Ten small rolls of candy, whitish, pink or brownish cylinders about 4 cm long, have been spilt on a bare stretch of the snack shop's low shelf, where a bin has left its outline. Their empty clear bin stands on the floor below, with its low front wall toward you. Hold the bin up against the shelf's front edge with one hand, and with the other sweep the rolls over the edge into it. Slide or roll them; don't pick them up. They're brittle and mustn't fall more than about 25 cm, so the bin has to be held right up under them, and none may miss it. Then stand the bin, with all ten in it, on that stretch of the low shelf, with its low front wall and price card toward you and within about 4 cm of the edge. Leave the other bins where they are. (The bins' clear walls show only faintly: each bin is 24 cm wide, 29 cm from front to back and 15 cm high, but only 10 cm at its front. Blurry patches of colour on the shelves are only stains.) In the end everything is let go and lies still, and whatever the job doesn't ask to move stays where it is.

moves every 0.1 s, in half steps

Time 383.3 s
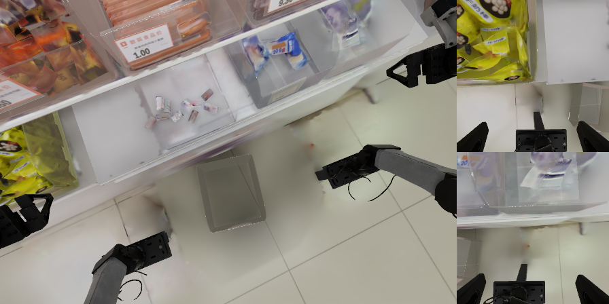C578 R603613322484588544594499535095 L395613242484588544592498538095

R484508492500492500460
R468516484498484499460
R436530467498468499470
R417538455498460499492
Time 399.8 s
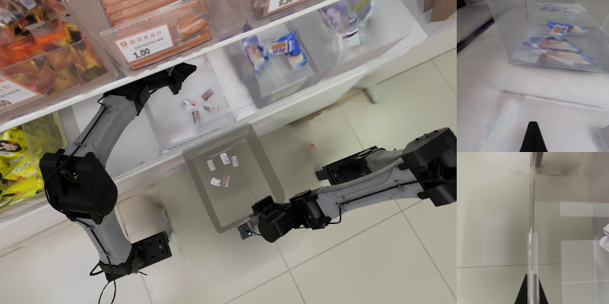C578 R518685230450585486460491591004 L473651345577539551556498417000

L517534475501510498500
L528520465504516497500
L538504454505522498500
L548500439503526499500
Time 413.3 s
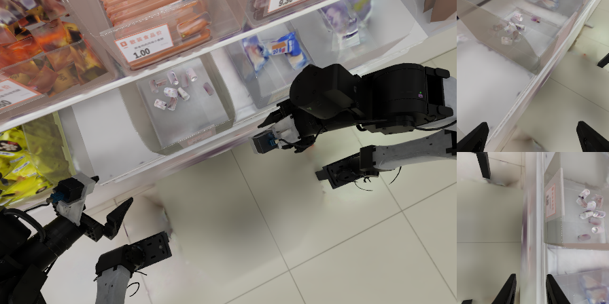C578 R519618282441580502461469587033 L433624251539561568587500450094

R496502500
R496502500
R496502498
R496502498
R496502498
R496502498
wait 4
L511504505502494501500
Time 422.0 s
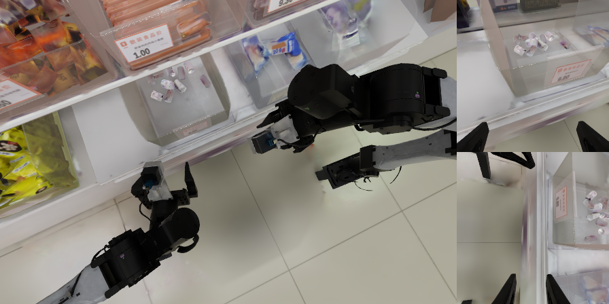C578 R518618282441581502461469587033 L459636266489542590599501512094

hold
hold
hold
hold
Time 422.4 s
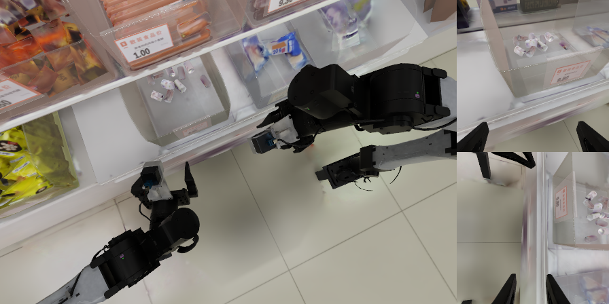C578 R518618282441581502461469587033 L460635266489542590599500512094

hold
hold
hold
hold
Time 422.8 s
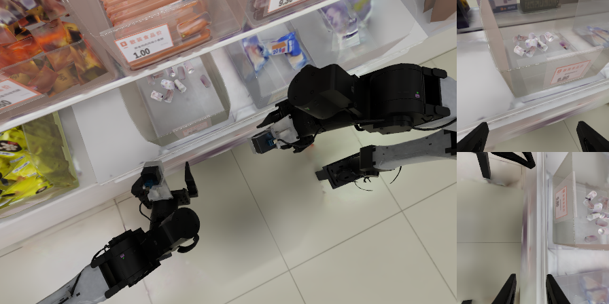C578 R518618282441581502461469587033 L460635266489542590599501512094

hold
hold
hold
hold
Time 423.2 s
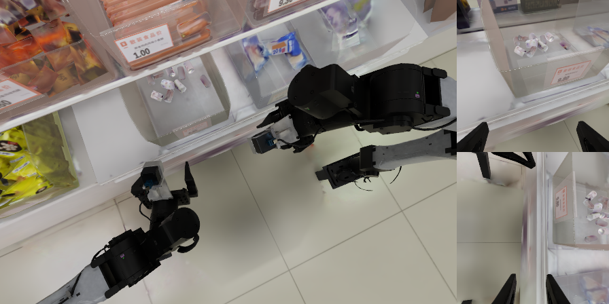C578 R518618282441581502461469587033 L459635266489542590599501512094

hold
hold
hold
hold
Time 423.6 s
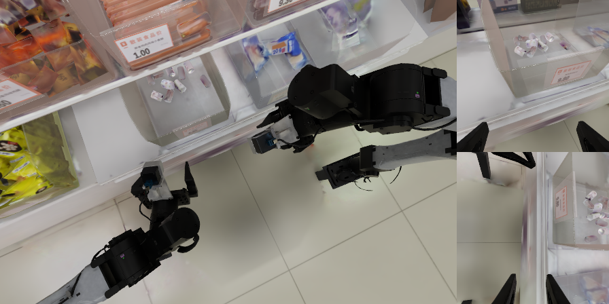C578 R518618282441581502461469587033 L459635266489542590599501512094

done
